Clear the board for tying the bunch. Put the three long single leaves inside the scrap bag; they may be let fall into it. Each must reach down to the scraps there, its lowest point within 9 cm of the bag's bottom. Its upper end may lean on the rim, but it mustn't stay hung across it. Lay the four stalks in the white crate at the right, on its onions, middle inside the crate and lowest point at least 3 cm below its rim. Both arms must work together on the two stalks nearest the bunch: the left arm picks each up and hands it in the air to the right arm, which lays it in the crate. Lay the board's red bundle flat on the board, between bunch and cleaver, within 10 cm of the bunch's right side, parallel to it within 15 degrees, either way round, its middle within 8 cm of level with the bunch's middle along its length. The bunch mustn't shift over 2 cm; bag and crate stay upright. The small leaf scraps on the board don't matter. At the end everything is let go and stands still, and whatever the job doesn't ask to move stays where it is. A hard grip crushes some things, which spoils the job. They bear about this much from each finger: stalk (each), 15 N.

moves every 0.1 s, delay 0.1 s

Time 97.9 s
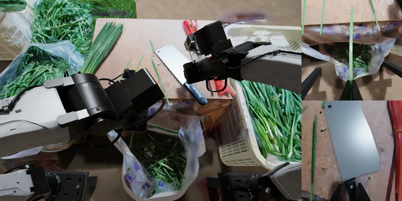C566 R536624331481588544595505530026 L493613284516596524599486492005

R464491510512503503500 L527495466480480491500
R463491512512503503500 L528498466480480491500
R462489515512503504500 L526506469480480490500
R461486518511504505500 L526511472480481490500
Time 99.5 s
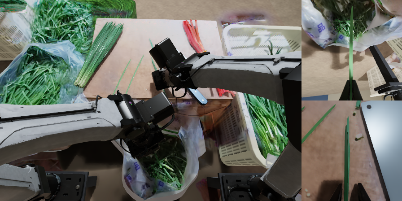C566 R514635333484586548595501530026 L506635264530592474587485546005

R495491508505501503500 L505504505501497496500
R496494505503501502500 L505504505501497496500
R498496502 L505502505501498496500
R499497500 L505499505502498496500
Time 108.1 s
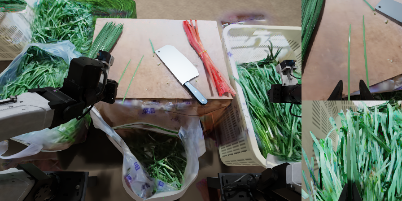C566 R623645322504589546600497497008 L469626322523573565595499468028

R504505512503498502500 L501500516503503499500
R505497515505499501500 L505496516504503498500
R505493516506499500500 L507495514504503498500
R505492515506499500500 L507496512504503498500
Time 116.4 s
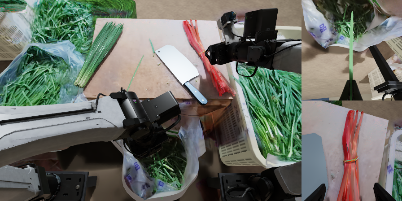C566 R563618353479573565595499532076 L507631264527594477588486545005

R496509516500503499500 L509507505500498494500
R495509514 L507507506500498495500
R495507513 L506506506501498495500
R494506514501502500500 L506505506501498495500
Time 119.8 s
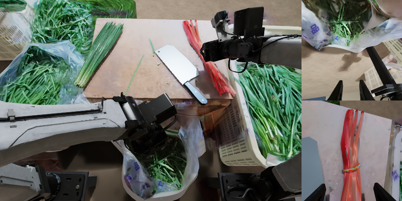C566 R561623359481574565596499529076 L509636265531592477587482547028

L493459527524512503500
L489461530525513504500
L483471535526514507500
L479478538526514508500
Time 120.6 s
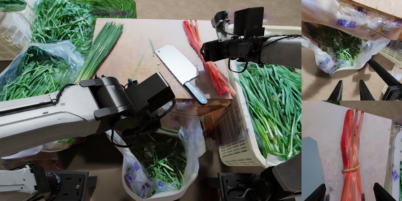C566 R561623359481574565596499529076 L501621283523596513596475515028

L481496550529514506500
L483497551530515505500
L485495553530515504500
L487492555531515503500
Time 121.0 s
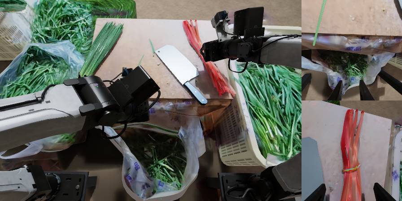C566 R561623359481574565596499529076 L493622295520593532598480497028

L489490556532515503500
L490489556532515503500
L491489556533515502500
L492488556533515502500
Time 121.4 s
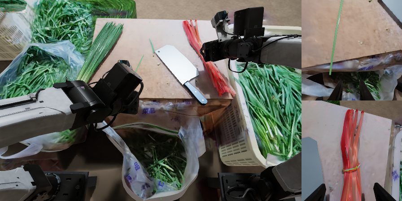C566 R561623359481574565596499529076 L486625308521585549597487480028

L495490553526512501500
L499490549519509501500
L502495542512506500500
L506496528508505499500
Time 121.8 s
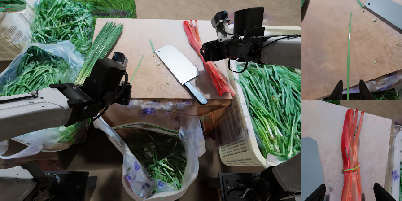C566 R561623359481574565596499529076 L480627320523576561595496470028

L511496522506504498500
L513496519505504498500
L512499519504503498500
L510501517503502498500
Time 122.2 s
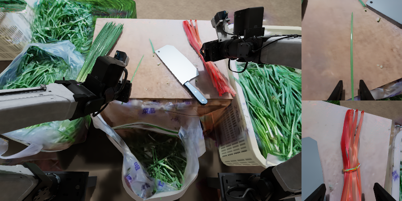C566 R561623359481574565596499529076 L480630323523576561594499467028

L508500516503501498500
L509499516503501498500
L509499516503501498500
L509500516503501498500
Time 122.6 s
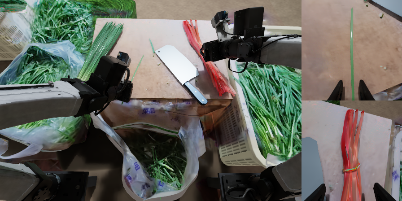C566 R561623359481574565596499529076 L480632324522578559594500466028

L508498514503500497500
L507495513504500497500
L507493513505500497500
L507492513505500496500
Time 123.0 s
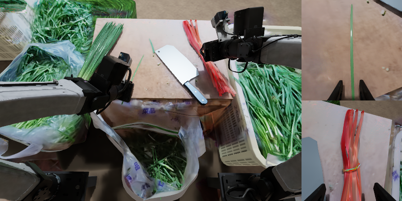C566 R561623359481574565596499529076 L480634325521579558594500466028

L507492513505500496500
L507492513505500497500
L507493511504501497500
L505495508503501498500
L502498504
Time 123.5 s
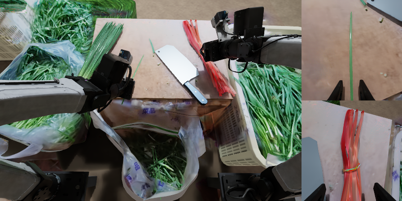C566 R561623359481574565596499529076 L482633327523576561594499466028

hold
hold
hold
hold
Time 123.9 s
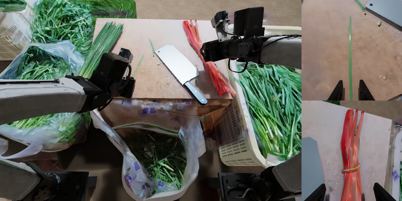C566 R561623359481574565596499529076 L482632328524575562594499465028

L499507499498500501500
L499512499497500502500
L499515499496500503500
L499514499496500502500
L500507500
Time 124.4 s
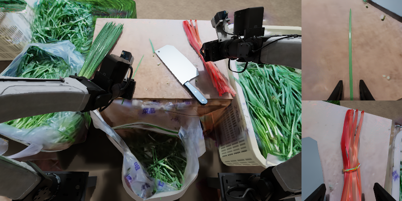C566 R561623359481574565596499529076 L482636328522577559594500465028

L499503499
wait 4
L499506499498499502500
L499512499497499503500
L499512499497499503500
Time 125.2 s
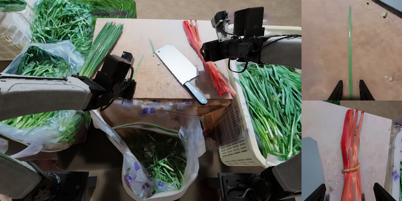C566 R561623359481574565596499529076 L482637328522578558594499465028

L498510497497499502500
L497507496
L497507495
L497507495498500502479
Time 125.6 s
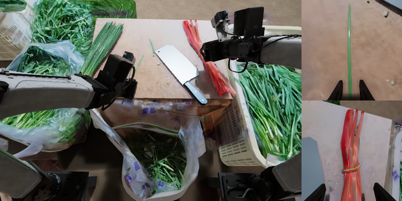C566 R561623359481574565596499529076 L483638329522579558594500465028

L496507495498500502479
L497507495498500502490
L497506495
L497506495
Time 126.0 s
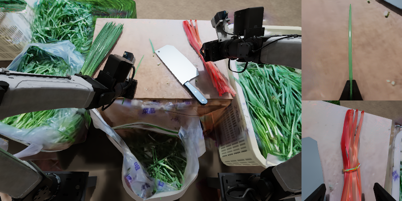C566 R561623359481574565596499529076 L483638329521579558594500465005

L497506495
L497506495
L497506495
L497503495
L497500496499500501500
L496489493
L495478491
L494460486
L495441486
L503433484504499497500
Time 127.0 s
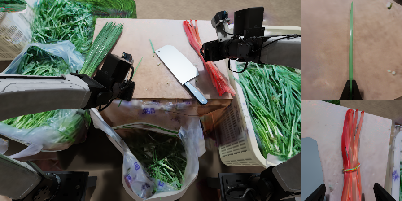C566 R561623359481574565596499529076 L480636325518582554594502465005

L509433484506499496500
L514445478505499497500
L514456474504498498500
L517463472504497498500
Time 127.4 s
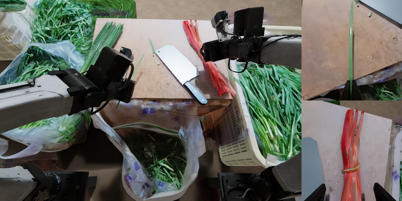C566 R561623359481574565596499529076 L483622317520582553593501463005

L518465473505495496500
L520466474500490494500
L520467475494485491500
L521469474489482490500
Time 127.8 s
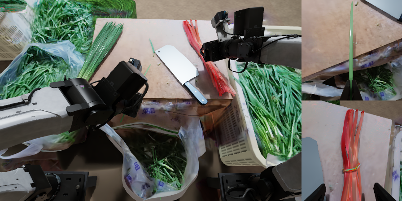C566 R561623359481574565596499529076 L489618304519585549593501463005

L520476471485480490500
L519485466482480492500
L519489462480481492500
L520488460479481491500
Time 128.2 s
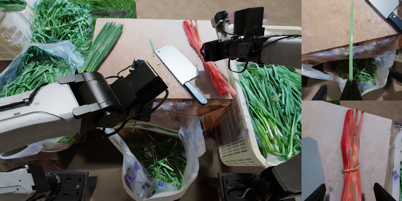C566 R561623359481574565596499529076 L496614295516591539597492478005

L522486460479481490500
L523487460479481490500
L524488460478481490500
L524493459478481490500
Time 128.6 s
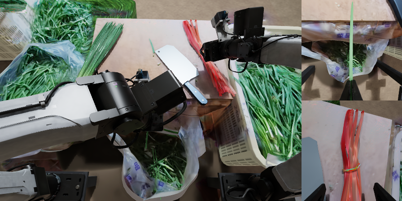C566 R561623359481574565596499529076 L502613282516596522599484497005

L525496460478482490500
L525503462478482490500
L525508466478482490500
L522517475478482489500
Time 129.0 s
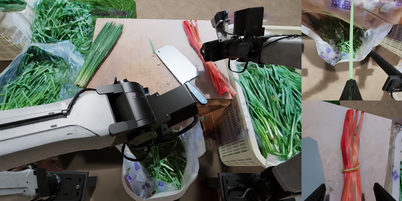C566 R561623359481574565596499529076 L508616270518598503597482517005

L519525482478483489500
L514529488479484489500
L515524496481485489500
L516516500485487488500
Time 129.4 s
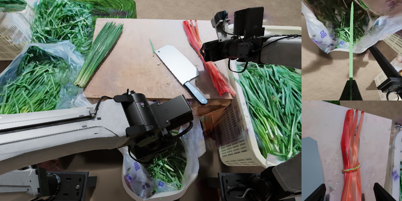C566 R561623359481574565596499529076 L509628264521597485592485536005

L517504501491492488500
L516501501495495490500
L514500501497497492500
L511503502498497493500
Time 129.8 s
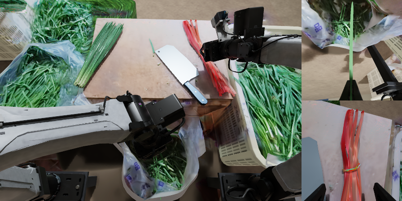C566 R561623359481574565596499529076 L511633264528594478588485545005

L508504502498497494500
L507502503498498495500
L509501504498498495500
L509501504499498495500
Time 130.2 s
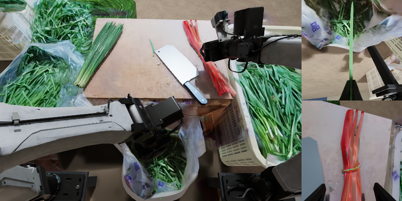C566 R561623359481574565596499529076 L511637263529593476587485547005

L508501503499498495500
L507498502499498495500
L507495503499498495500
L507493503500498495500
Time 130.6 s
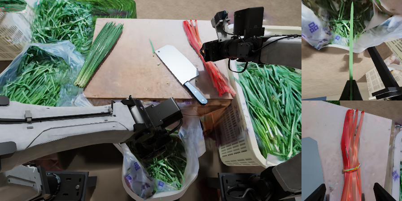C566 R561623359481574565596499529076 L511639263530592476587484547005

L506493503500499496500
L505493502500499496500
L506492502500499496500
L505493502500499497500
